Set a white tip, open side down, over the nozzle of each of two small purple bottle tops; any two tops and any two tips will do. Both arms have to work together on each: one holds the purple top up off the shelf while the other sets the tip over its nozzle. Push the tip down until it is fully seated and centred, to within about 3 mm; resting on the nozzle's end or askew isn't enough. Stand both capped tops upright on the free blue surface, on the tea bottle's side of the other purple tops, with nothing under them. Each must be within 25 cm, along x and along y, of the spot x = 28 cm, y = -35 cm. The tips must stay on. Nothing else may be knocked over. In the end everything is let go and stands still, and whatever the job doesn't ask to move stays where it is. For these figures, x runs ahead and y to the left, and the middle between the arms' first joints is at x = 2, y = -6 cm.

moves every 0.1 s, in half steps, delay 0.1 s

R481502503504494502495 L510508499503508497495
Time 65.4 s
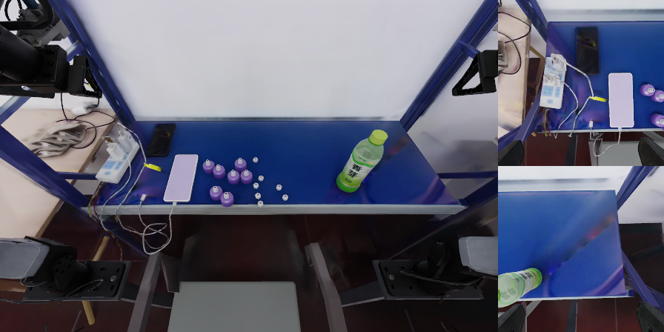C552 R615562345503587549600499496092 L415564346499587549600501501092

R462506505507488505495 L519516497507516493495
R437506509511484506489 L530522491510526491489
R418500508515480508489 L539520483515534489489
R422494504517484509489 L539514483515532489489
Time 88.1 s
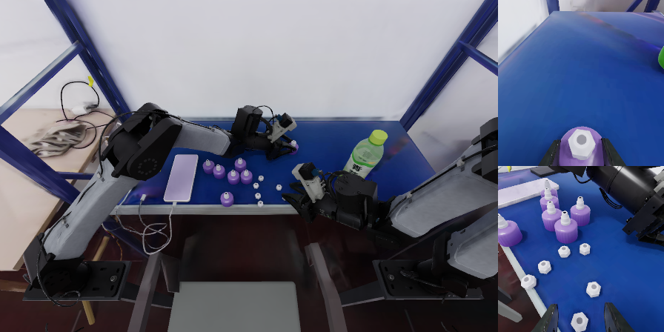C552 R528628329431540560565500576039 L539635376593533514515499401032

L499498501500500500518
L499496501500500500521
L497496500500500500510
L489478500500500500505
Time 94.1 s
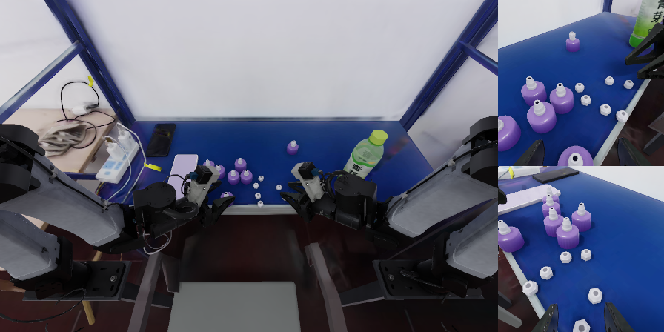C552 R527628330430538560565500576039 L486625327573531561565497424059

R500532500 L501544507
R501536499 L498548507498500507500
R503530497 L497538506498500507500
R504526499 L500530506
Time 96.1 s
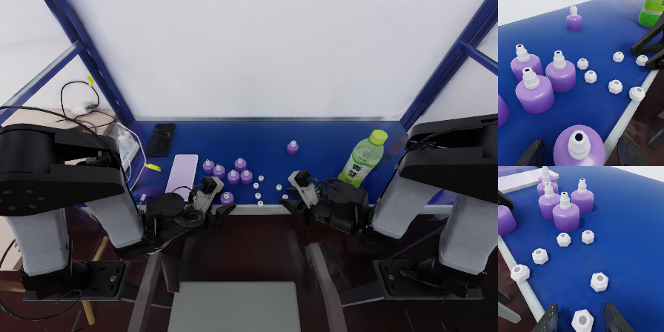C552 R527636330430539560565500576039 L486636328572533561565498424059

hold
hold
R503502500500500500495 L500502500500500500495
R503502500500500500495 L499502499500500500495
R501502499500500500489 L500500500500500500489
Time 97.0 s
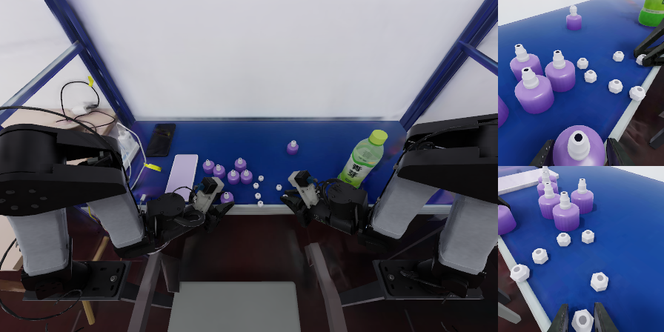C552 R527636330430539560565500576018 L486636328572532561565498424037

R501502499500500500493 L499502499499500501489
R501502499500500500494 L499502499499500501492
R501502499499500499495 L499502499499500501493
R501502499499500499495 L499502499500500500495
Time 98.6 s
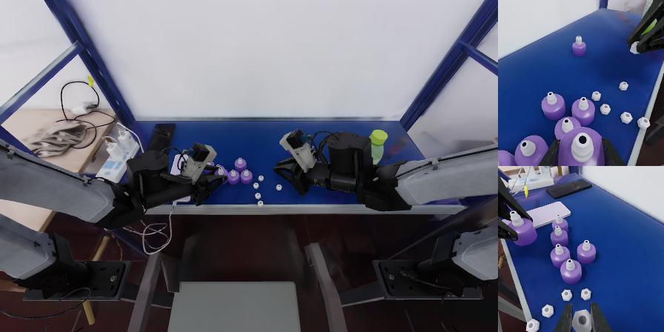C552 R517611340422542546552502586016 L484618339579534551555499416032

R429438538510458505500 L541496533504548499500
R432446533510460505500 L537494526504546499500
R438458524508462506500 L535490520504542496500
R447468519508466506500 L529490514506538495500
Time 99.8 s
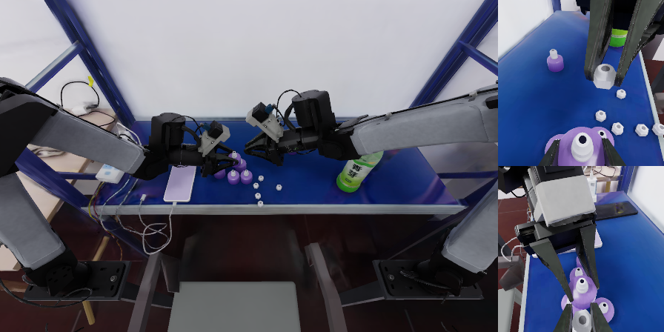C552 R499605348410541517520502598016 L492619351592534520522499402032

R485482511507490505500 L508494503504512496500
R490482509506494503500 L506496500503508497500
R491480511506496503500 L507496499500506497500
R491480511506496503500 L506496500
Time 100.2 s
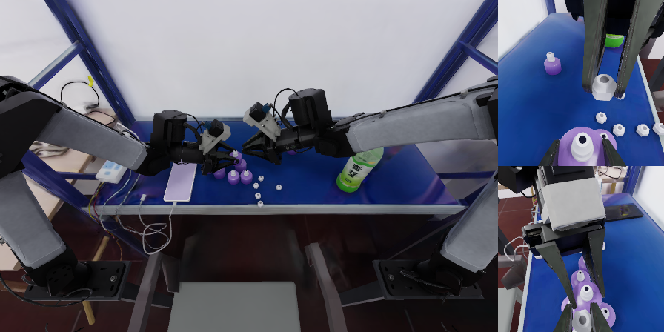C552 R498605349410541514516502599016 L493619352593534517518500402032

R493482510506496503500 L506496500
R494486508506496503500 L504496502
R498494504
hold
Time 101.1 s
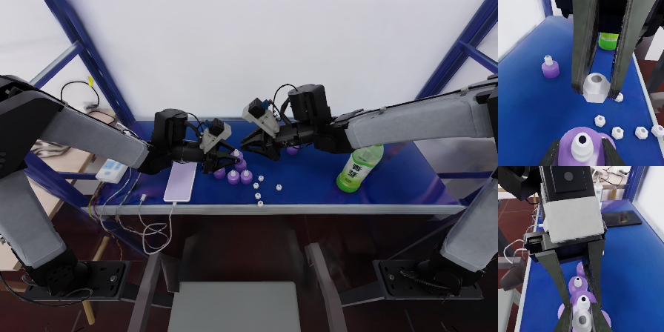C552 R497603350409539513514499599016 L494619352593532515516499401032

R481502520 L511500515
R484504518 L509500513
R487502512 L507500510
R494508505 L504500504
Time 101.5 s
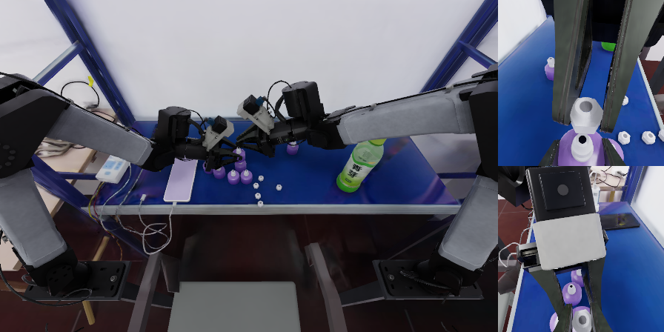C552 R494603353409539513514499599016 L495619354593532515516499401032

R499512501
R500518500
R500520500
R501516499
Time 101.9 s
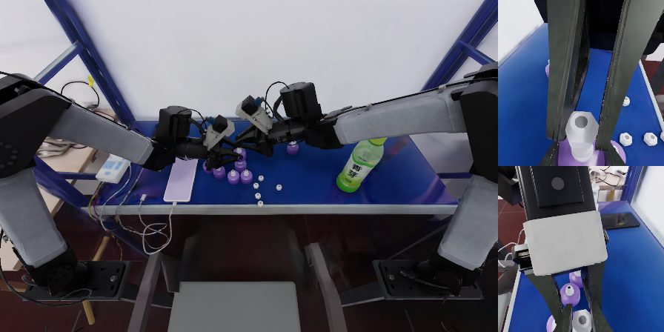C552 R493605354409539513514499599016 L495618355593532515516499401032

R503514497
R504512496
R503510497
R504512496
R504512496
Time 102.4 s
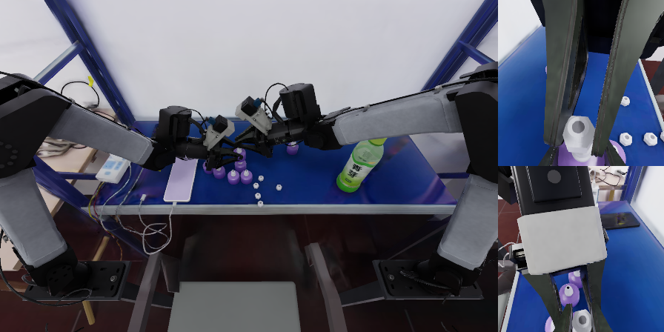C552 R493605354409538513514499599016 L495618355593532515516499401032

R504512496
R506514495
R504512496
R503508497
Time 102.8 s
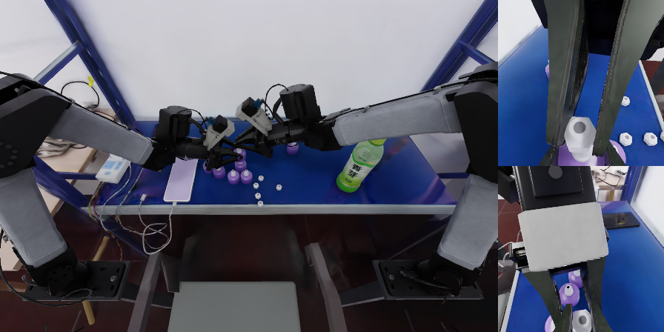C552 R493606354409539513514499599016 L495618355593532515516499401032

hold
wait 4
R500502500
R500508500
R500514500
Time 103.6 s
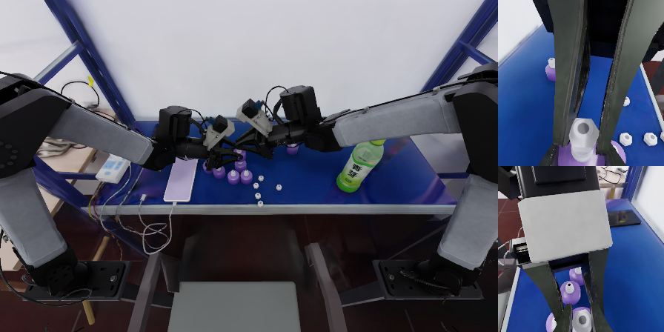C552 R493606354409539513514499599016 L495618355593532515516499401032

R500520500
R500516500
R500508500
hold
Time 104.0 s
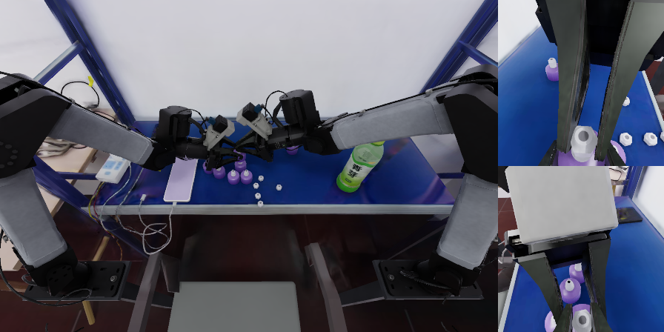C552 R494609353409539513514500599016 L495619355593532515516499401032

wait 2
R499502501
R499504501
R500504500500502500514
R500502500499502499511
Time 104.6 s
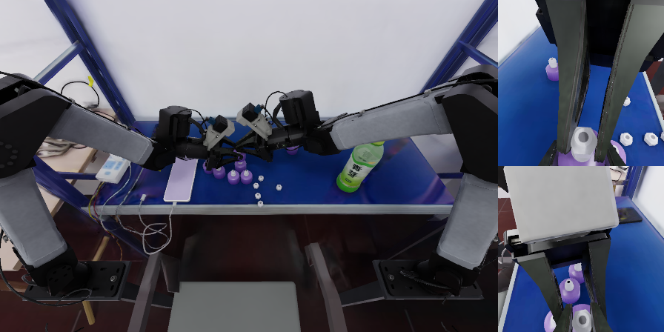C552 R493609354409539513514499599018 L495619355593533515516499401032

R511496498499502499506
R523490495
R537482490499510499505
R546464485501518501506
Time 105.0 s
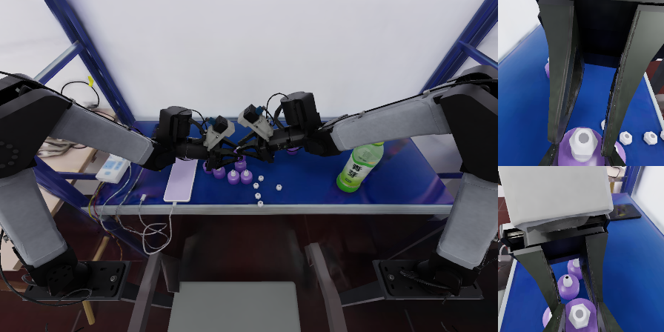C552 R496611354410540514516500599028 L495619354593533514516499401032

R544452459503526503500 L500494503
R538444446505534506500 L500496503
R527448453504534507500 L500496503
R522460444503536506500 L512490513
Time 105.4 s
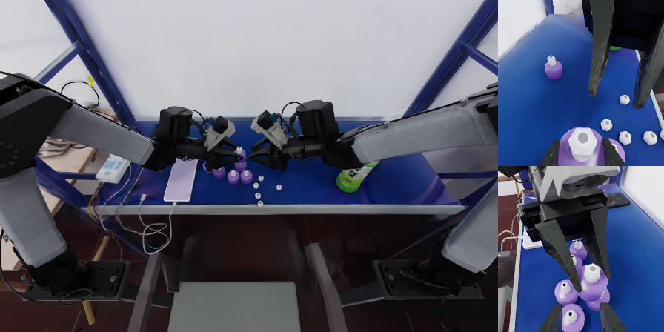C552 R503610347412541524527500596032 L495619354593533514516499401032

R526470443501542504500 L524484526
R525472450501538504500 L527488527
R521466470503536506500 L535498535
R520466484503534506500 L546504544
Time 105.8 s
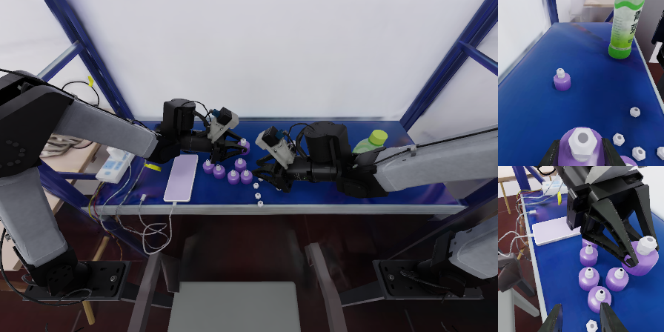C552 R507609334418542537542500591032 L499615360594531516516501401032

R518470481503532506500 L557500553
R512470489504524507500 L543502531
R510472499504518507500 L546512529
R508470506504512507500 L551526535
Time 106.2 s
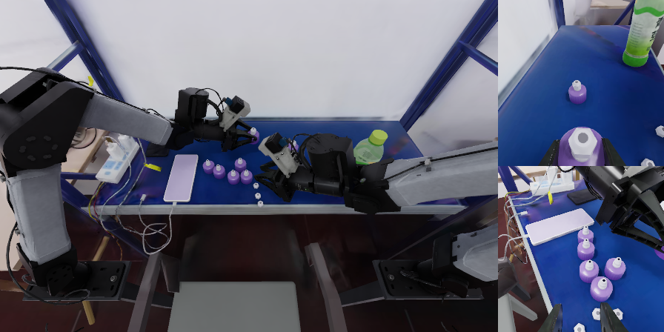C552 R508609332422543546551500586032 L507614369594531517517502401032

R503468503504508507500 L560534545
R500468500504504507500 L541530527
R500468497504502507500 L537540523
R500474497503502506500 L543550526
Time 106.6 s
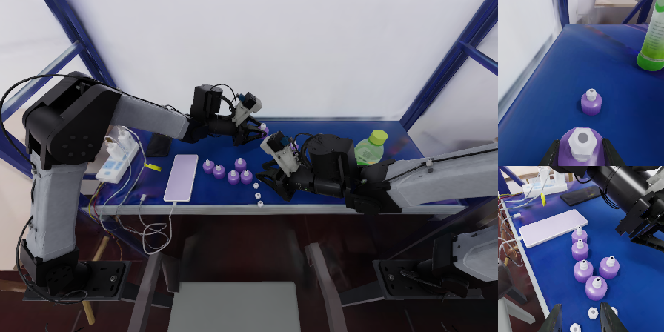C552 R509607332423541549553500585032 L514617377594531517517502401032

R499486499 L547562530
L536558516494502503500
L528552510494502503500
L525544507
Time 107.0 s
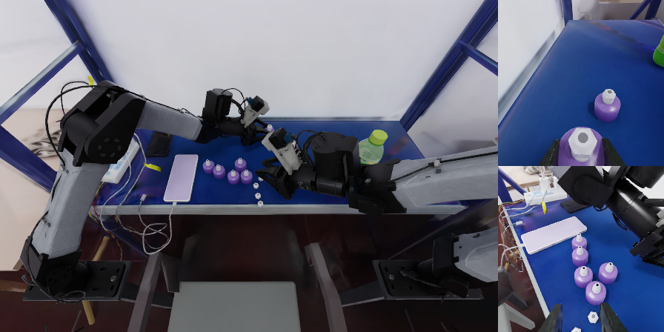C552 R509605332423539550554500584032 L520625383593532516517501401032

L525542507
L521544502
L517538498
L514532495
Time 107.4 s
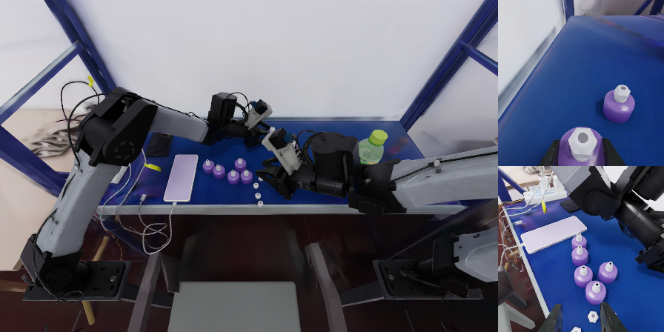C552 R509605332423540550554500584032 L522630385593532516517501401032

L513528493
L512530492
L512530492
L512532492
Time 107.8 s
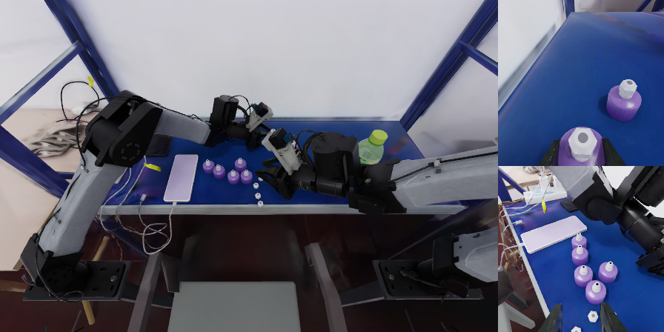C552 R509605332423540549554500584032 L523633386593532516517501401032

L510526491
L510520491
L509514489
L509512489
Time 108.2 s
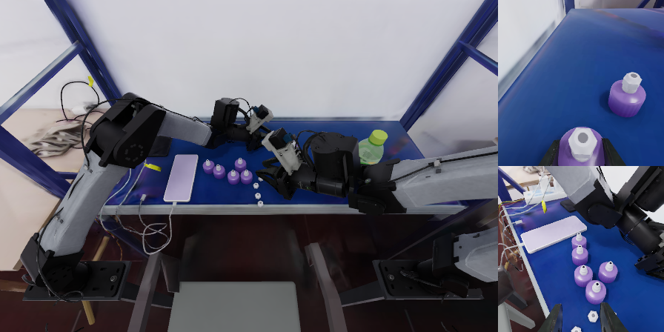C552 R509605332423540549554500584032 L523635386593532516517501401032

L509512489
L509512489
L507512490
L503508494
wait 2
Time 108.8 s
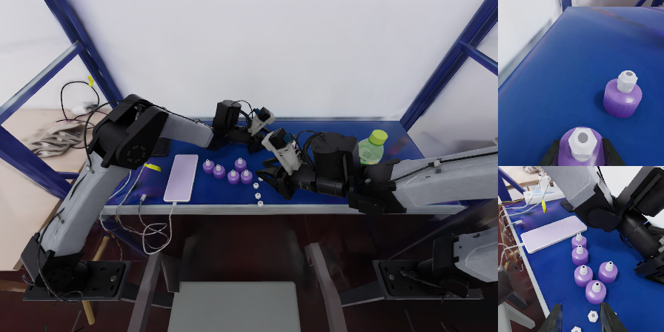C552 R509605332423540549554500584032 L524636385593533515516499401032

hold
L499500501501500501518
L499498501501500501518
L499498501500498500520
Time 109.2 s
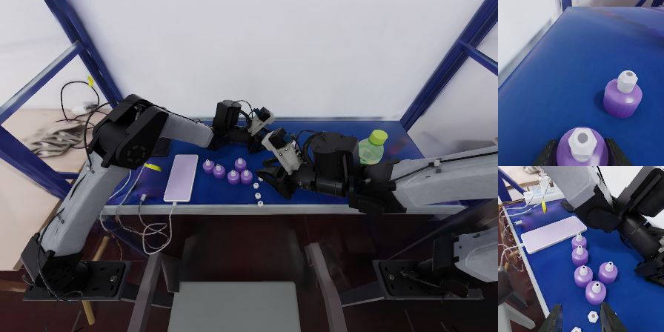C552 R509605332423540550554500584032 L524636385593533515516499401049

L497496500500500500510
L486482499500500500505
L476466498
L455438492
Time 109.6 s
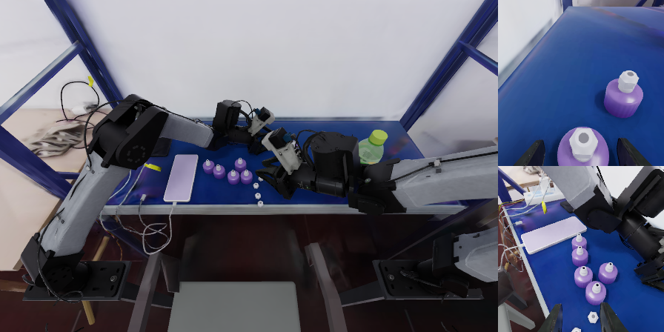C552 R509605332423540550554500584032 L524636385593533515516499401059

L440408485
L432378492506502497500
L432368497509502495500
L452406495509504495500
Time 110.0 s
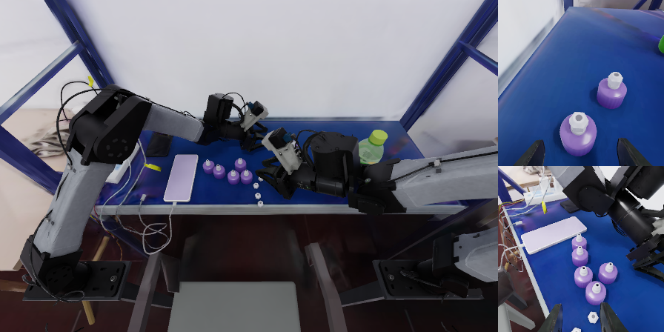C552 R509605332423540550554500584032 L517627383592535516518497402059

L471448489504506496500
L482484484
L484492482
L485490484
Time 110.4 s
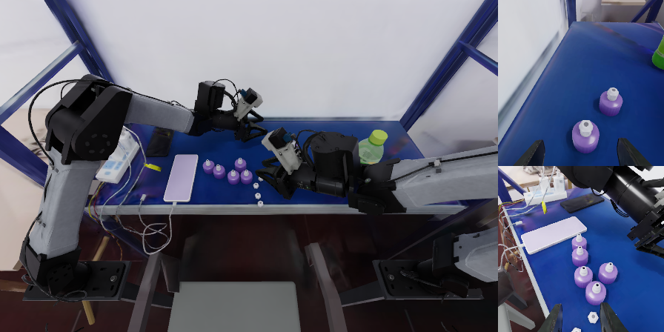C552 R509605332423540550554500584032 L514620384593532517518500402059

L485488487
L488484492
L493476498
L496480501
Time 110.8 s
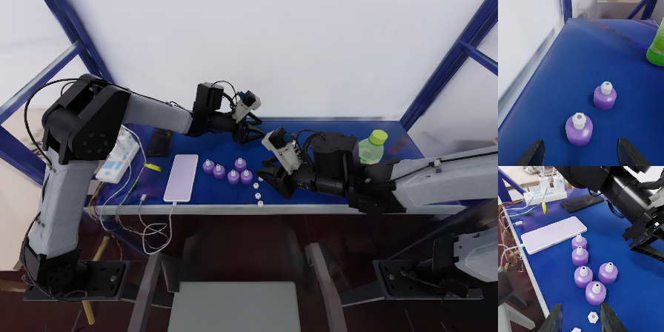C552 R509605332423540550554500584032 L512619383593533514516499401059

L499492499
hold
L499506499
L500504500
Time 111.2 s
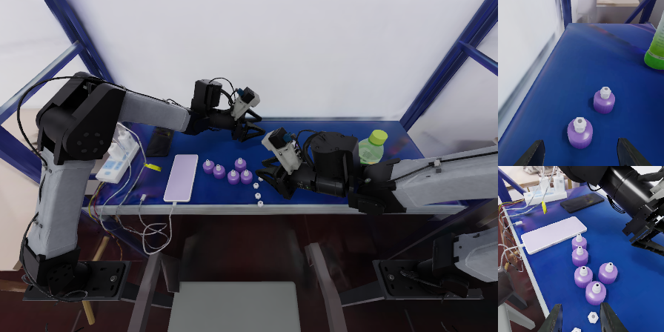C552 R509605332423540550554500584032 L512618382594532514515500401059

hold
hold
hold
hold
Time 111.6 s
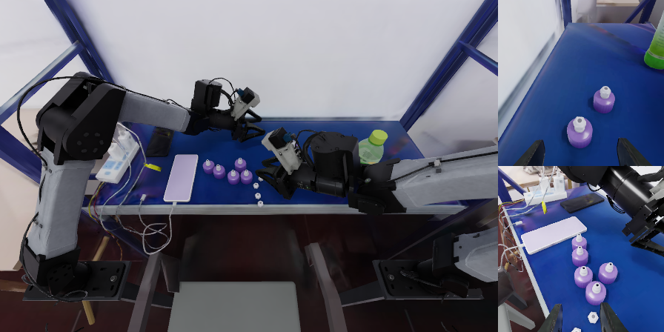C552 R509605332423540550554500584032 L512618382594532514515500401059

hold
hold
hold
hold
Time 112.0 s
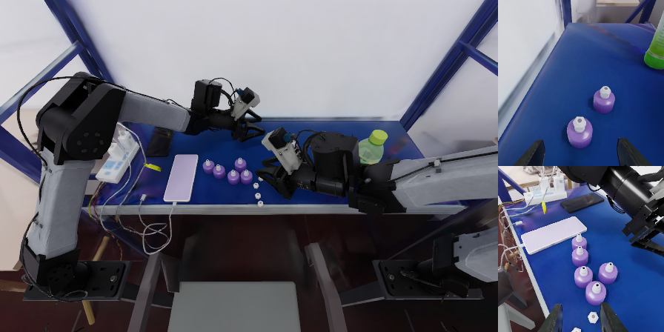C552 R509605332423540550554500584032 L512618382594532514515500401059

hold
hold
hold
hold
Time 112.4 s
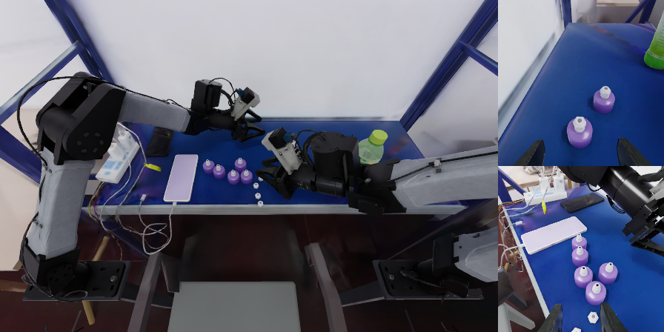C552 R509605332423540550554500584032 L512618382594532514515500401059

done
